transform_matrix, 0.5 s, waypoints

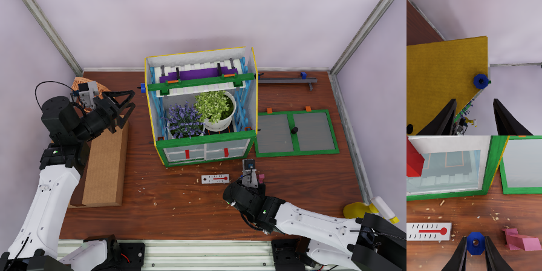R 226 -129 43, 71 2 -71, 3 -100 0, 25. L 389 210 306, 71 -68 -20, 5 -23 97, 53. Camera 9 11 875, 42 0 -91, -2 -100 -1
right matrix: 0.705 0.025 0.709 0.226 0.015 -1.000 0.020 -0.129 0.709 -0.004 -0.705 0.043; gripper: 0.025
left matrix: 0.705 0.047 0.707 0.389 0.696 -0.235 -0.678 0.210 0.134 0.971 -0.198 0.306; gripper: 0.053

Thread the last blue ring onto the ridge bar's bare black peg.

right matrix: 0.711 0.022 0.703 0.231 -0.154 -0.970 0.186 -0.139 0.686 -0.240 -0.687 0.114; gripper: 0.000
left matrix: 0.732 -0.124 0.670 0.327 0.569 -0.429 -0.701 0.199 0.375 0.895 -0.244 0.306; gripper: 0.054
